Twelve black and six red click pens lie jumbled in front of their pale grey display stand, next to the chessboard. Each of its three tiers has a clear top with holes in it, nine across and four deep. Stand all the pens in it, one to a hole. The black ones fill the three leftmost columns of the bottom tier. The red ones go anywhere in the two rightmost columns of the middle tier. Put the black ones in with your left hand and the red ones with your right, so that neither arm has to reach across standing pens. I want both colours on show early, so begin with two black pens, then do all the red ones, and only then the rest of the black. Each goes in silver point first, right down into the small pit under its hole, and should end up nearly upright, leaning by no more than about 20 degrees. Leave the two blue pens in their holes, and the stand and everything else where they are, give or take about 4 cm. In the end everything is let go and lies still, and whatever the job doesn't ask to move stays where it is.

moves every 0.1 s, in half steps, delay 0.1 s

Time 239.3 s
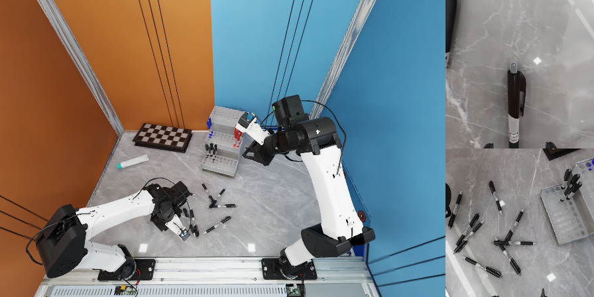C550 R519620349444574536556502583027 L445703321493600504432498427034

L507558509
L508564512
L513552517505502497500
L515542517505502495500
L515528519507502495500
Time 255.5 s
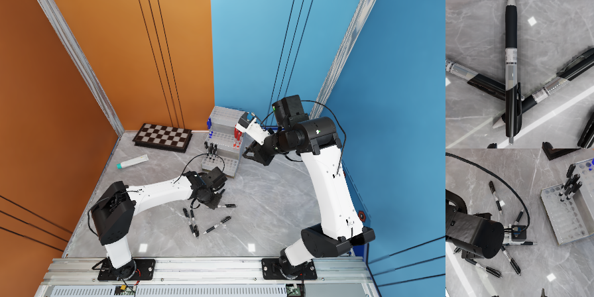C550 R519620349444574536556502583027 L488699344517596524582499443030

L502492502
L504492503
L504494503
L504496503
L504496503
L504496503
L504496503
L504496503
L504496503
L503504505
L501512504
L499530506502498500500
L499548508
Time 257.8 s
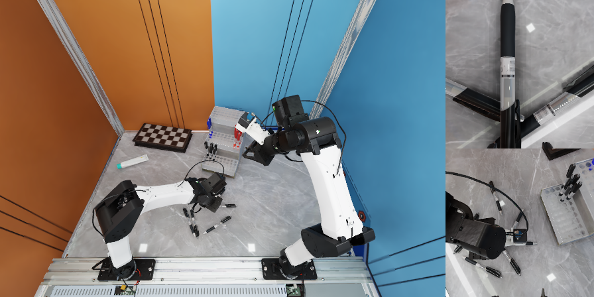C550 R519620349444574536556502583027 L490707346520594526582498443030

L485542495495498507500
L485542495495498507500
L487536496495498507500
L492520499
L497504504
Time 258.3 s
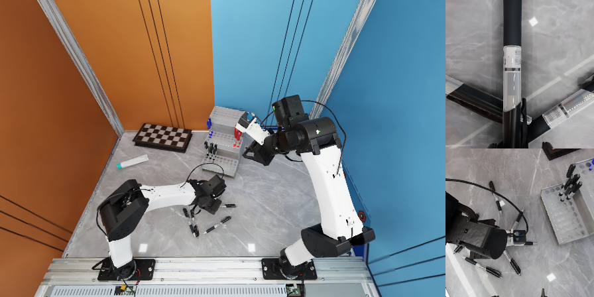C550 R519620349444574536556502583027 L488712345517596524583500444030

hold
hold
hold
hold
hold
L500498498500500500477
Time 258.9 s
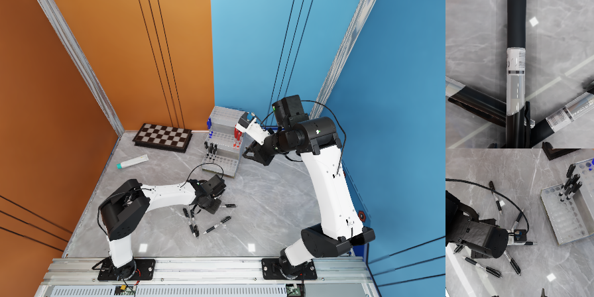C550 R519620349444574536556502583027 L488713345517596524583500444030

L500498498500500500477
L500498498500500500488
L500498498500500500492
L500500498500500500492
L500500498500502500492
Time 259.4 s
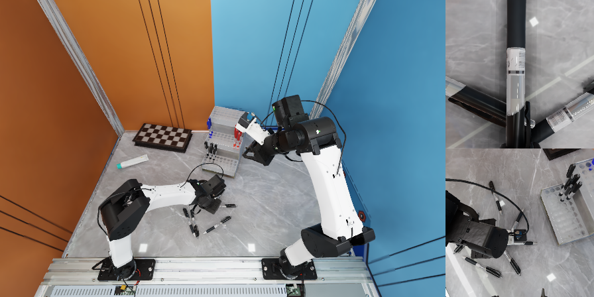C550 R519620349444574536556502583027 L488713345517596524583500444015

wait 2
L500492498
L500484500
L497452495498496498490
L493420493495492495490
L488378488483476483490
L486348485475460469490
L486358502458438458490
L486382510445426452490
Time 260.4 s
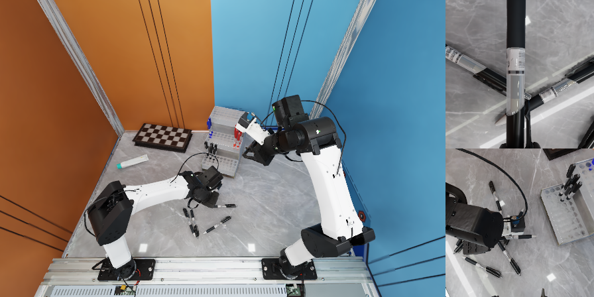C550 R519620349444574536556502583027 L486697346522595521589490456015

L491414529432416448490
L497428538424414444490
L501426551419414441490
L504424560415414439490
L499422565412416436490
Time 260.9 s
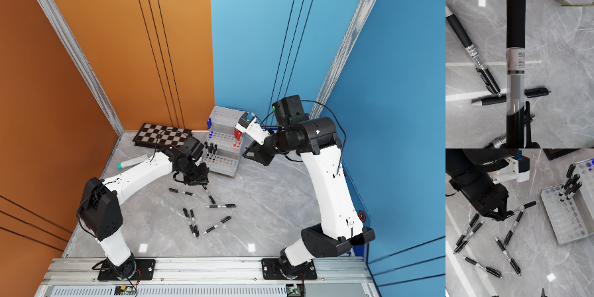C550 R519620349444574536556502583027 L482679359545589508587455517015

L494418568408420433490
L490420580407424429490
L489424589405428427490
L477428596401434426490
L469428598401440424490
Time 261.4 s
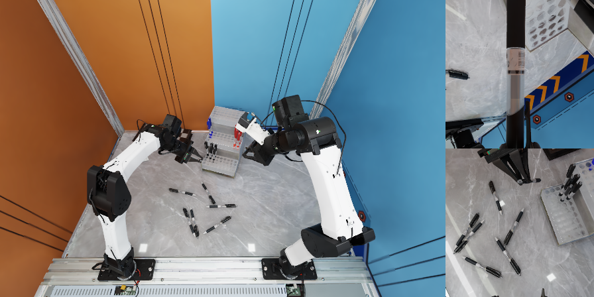C550 R519620349444574536556502583027 L475667380574568503540453579015

L477442585416456433490
L490458571431470441490
L523482557455486458490
L544500548473496469490
L547504534485502479490
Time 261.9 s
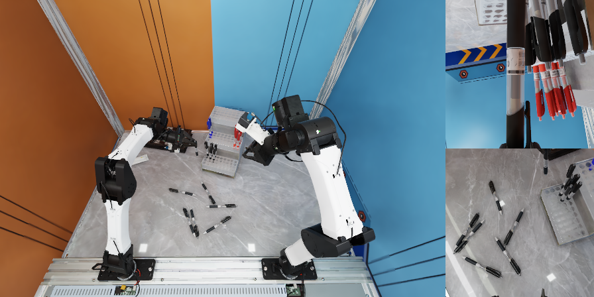C550 R519620349444574536556502583027 L470663398590544505502484599015

L542502526493504485490
L532490512496506487490
L522484504498506487490
L514484500498504487490
L514488498498506489490
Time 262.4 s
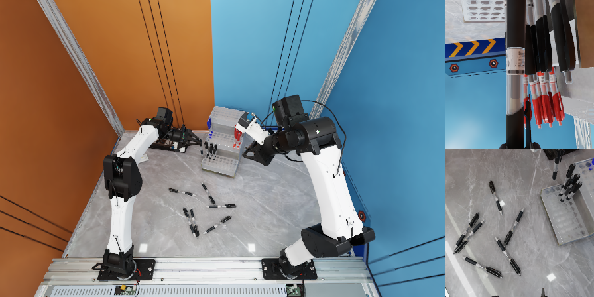C550 R519620349444574536556502583027 L474665403591541504501488599015

L513490496498506489490
L513492494497506491490
L509494495497504491490
L509496497497504493490
L506498499
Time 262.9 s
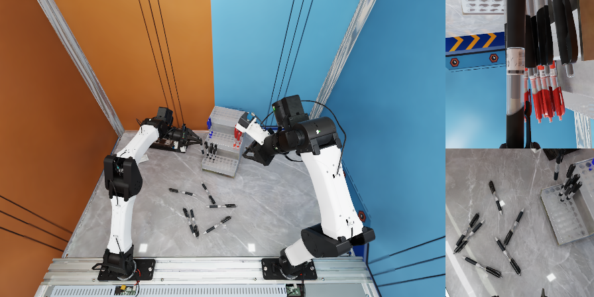C550 R519620349444574536556502583027 L475664403593538503501489599015

L504500499
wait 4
L500502500
L502508502
L505518507
L508528510
L510536512
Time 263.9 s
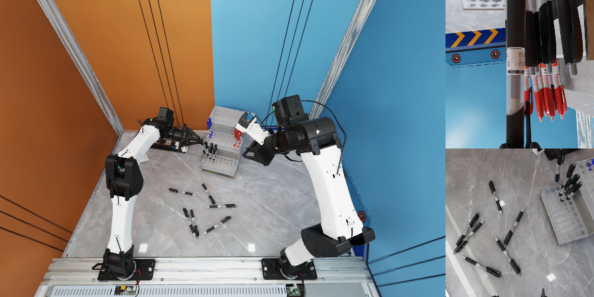C550 R519620349444574536556502583027 L476664403593536502502489599015

L508542512
L505540509
L501534508
L501526506
L499522506
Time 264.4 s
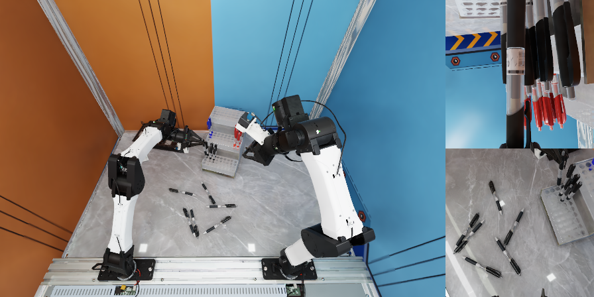C550 R519620349444574536556502583027 L477668404593535501503489599015

L499520504
L500520502
L500520502
L500518502
L500514502
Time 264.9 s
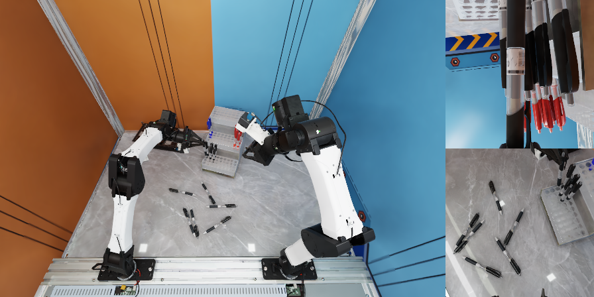C550 R519620349444574536556502583027 L477669404594535501503489599015

L500508502
hold
hold
hold
L500504502
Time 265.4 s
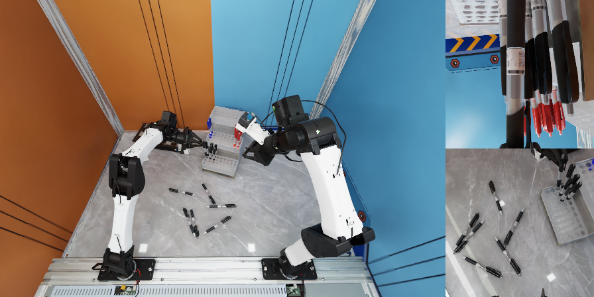C550 R519620349444574536556502583027 L477670404593536501502489599015

L500506500
L500516500
L500524500
L501530504
L503532507
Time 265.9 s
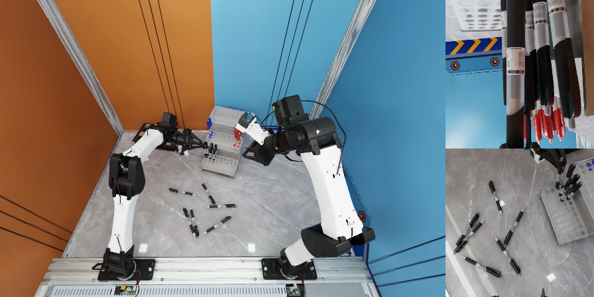C550 R519620349444574536556502583027 L477673404593536501502490599015

L507534509498500502490
L508534512495500505490
L508530512493500507490
L507520509493500507490
L503506505497500506490
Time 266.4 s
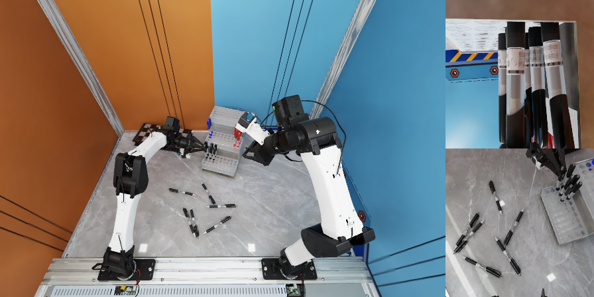C550 R519620349444574536556502583027 L478681406592538500502493600015

L502502502
hold
hold
hold
hold
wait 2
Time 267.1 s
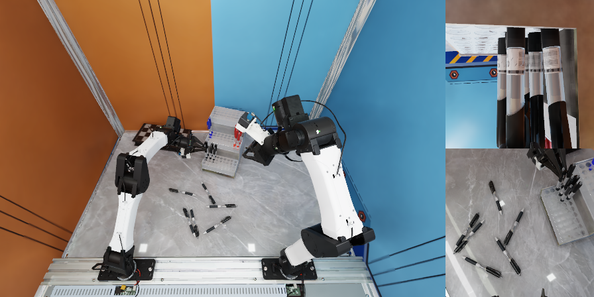C550 R519620349444574536556502583027 L479682406592540500502495600015

hold
hold
hold
L498502500500500500514
L498502502500500500505
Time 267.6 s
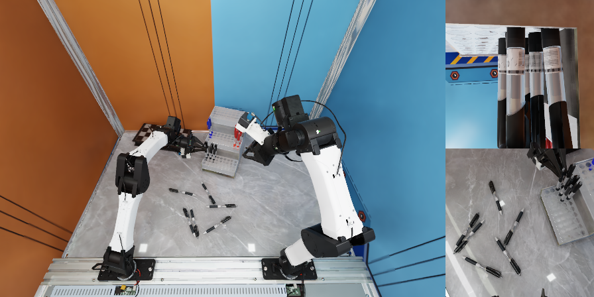C550 R519620349444574536556502583027 L479682406592540500503494600016

hold
L500496498
L500488498
L500486498
L500486498
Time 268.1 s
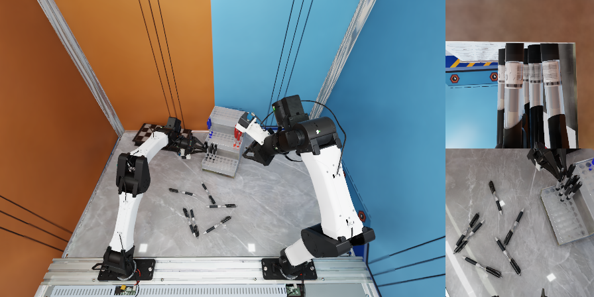C550 R519620349444574536556502583027 L479684406591541500503495600020

L496484497
L490480498
L470470495
L454462494502500500500
L435478475503500521515
L425494455503498541515
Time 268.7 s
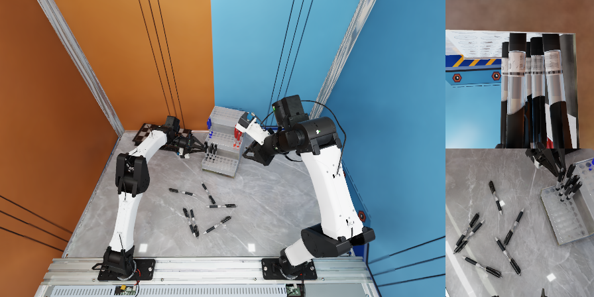C550 R519620349444574536556502583027 L476682406591542499504495600023

L420526413504502572509
L416540378508506595500
L399548359510512607500
L387552357513518612500
L376552369512522606500
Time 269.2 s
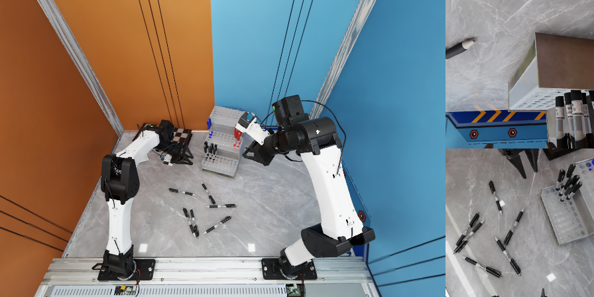C550 R519620349444574536556502583027 L462688388564577498508496600034

L363552379511524601500
L378552408510520583500
L398550432509516566500
L430540468509510542500
L457532493510506526500
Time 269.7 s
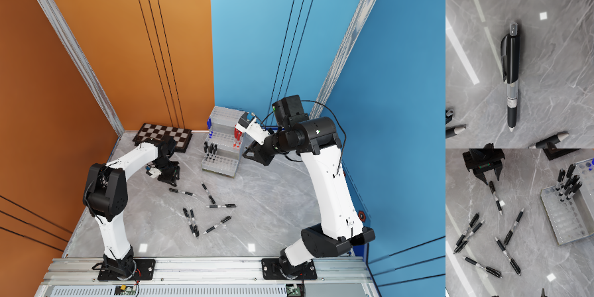C550 R519620349444574536556502583027 L444699366519598493522502597034

L477514504510504514500
L485504504508504510500
L488500500507502507500
L489498496505502507500
L487498492503502507500
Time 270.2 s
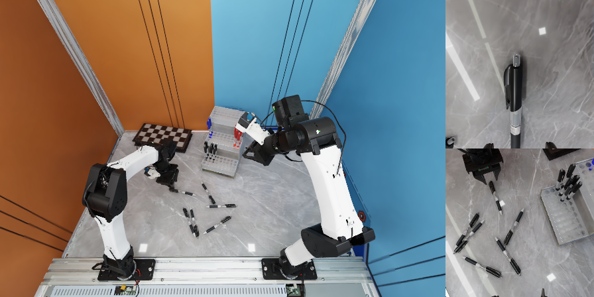C550 R519620349444574536556502583027 L441702367514599497524500597034

L489498492503502507500
L491496492501502506500
L494492497
L496492499
L496496499
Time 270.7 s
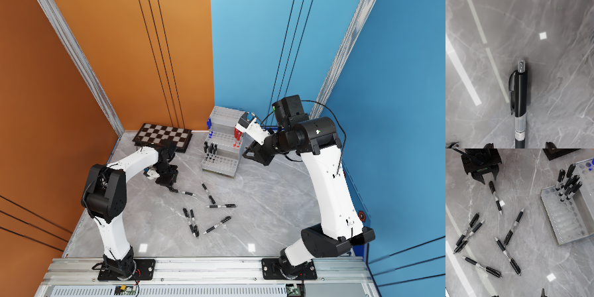C550 R519620349444574536556502583027 L440703366511599497525500597034

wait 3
L498508498
L498516500
L498538500
L498558500500498500500
L500570502
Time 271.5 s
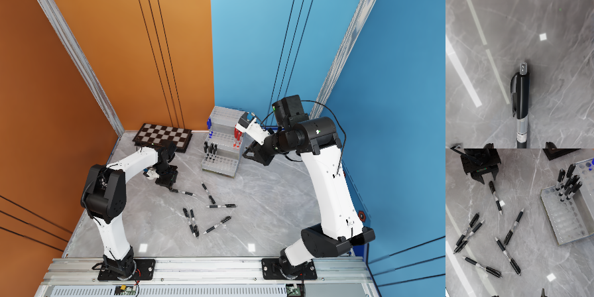C550 R519620349444574536556502583027 L440704365510599497526500597034

L501574508
L504568513
L504564513
L502550511
L501540508
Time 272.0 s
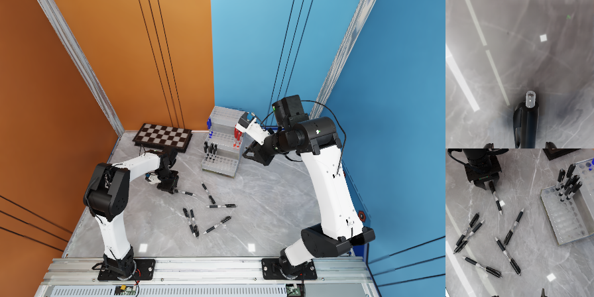C550 R519620349444574536556502583027 L439713365510599498526499597034

L501534504
L500530500
L498530498
L498528498
L498528498
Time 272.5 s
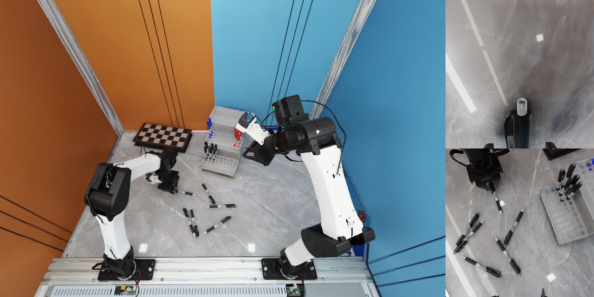C550 R519620349444574536556502583027 L440714366511599500526497597034

L498528498
L498524498
L500514498
L500512498
L500512498
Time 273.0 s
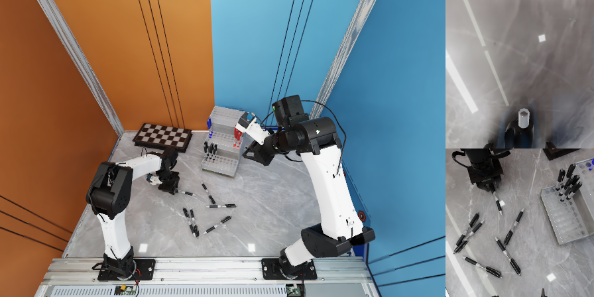C550 R519620349444574536556502583027 L440716366510599498526499597034

L500512498
L498512498
L498512500
L498512500
L500512498
L500512498
L500512498
L500512500
L500508498498498500472
L498506498498498500472
L500504500498498500486
L502504502500498500492
L502502502500498500492
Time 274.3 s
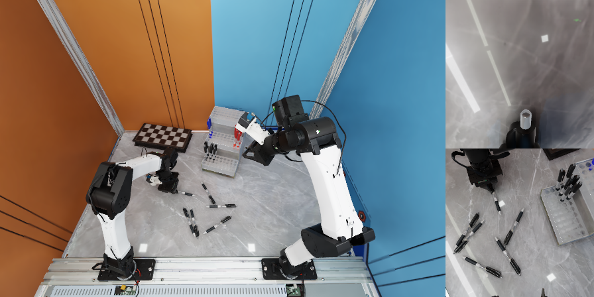C550 R519620349444574536556502583027 L439716365510599497526500597015

L501498504500498498492
L506474511507506495490
L513448520512512492490
L529420544536536482490
L543392566558556471490
L556368585583576466490
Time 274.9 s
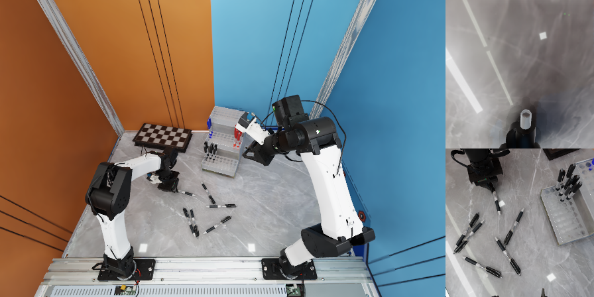C550 R519620349444574536556502583027 L441713367513599501533494594015

L561364592599586468490
L566370601610590476490
L572370612621592482490
L581366618630590490490
L587356617637588495490
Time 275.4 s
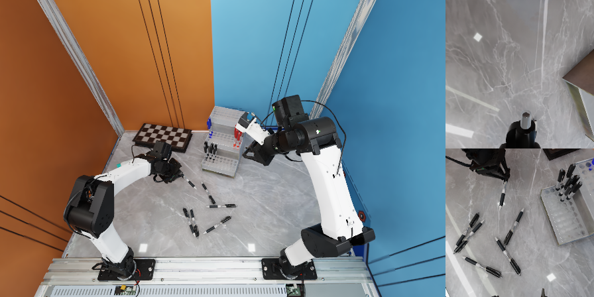C550 R519620349444574536556502583027 L450696380537584538567447552015

L588340600646582503490
L591324585651578506490
L584314557656572511490
L583302537660566513490
L574300509661558518490
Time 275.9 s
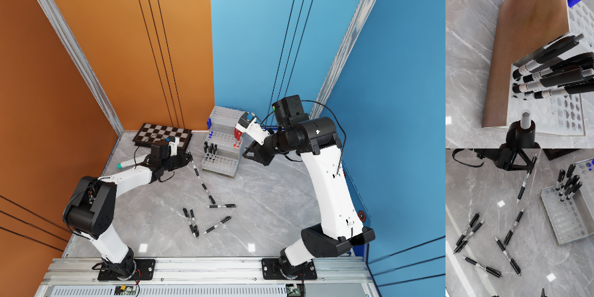C550 R519620349444574536556502583027 L463681394560548564576440474015

L565300487663550518490
L551332472641538516490
L541364462622528513490
L537416476584518508490
L538458492556512504490
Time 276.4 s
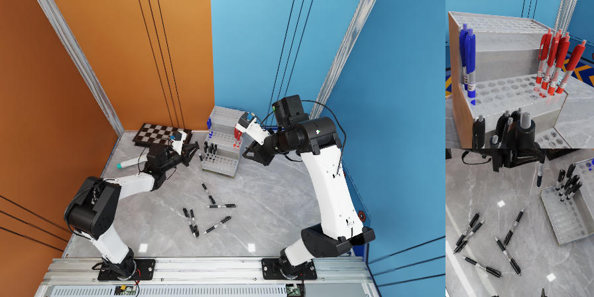C550 R519620349444574536556502583027 L472660392574506567567487427015

L544486514534510502490
L550496525525510498490
L544478528521510496490
L537460523523508494490
L522446512523506494490
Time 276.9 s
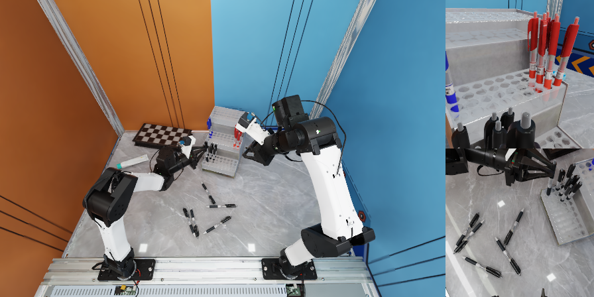C550 R519620349444574536556502583027 L480668395577505563563495423015

L515442505523504494490
L512446502521504494490
L510448502521504494490
L508448501521504494490
L508448501521504494490
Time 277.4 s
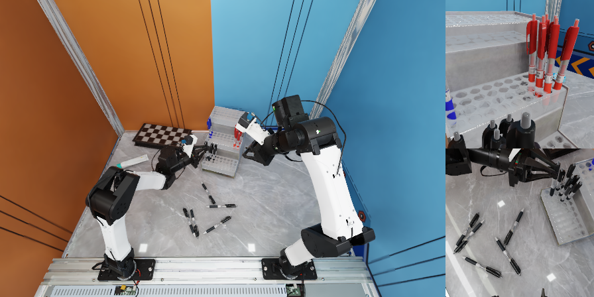C550 R519620349444574536556502583027 L481668396578504563563496422015

L508454499519504493490
L506468499513504496490
L505484497507504497490
L503496496
hold
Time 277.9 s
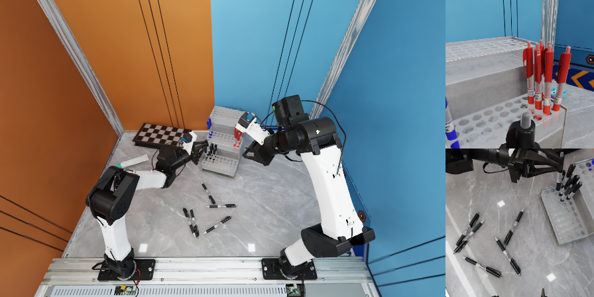C550 R519620349444574536556502583027 L482661397579495562562502421015

L500506500
L498506500
L500506500
L498506500
L498504502
L498504502
L498504502
L500504500
L502510500
L502516502
L503530505497500504490
L507540507497500504490
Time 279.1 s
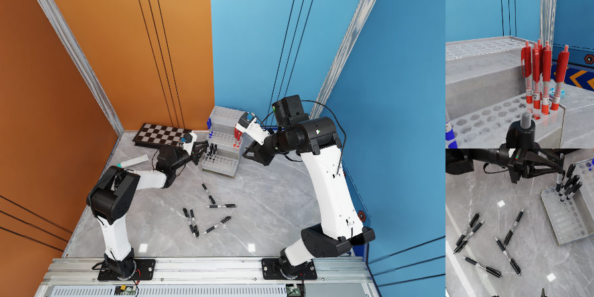C550 R519620349444574536556502583027 L482662397579496561561501421015

L507540507
L507536505502500502490
L508522503
L506512501506500499490
L504502501508498499490
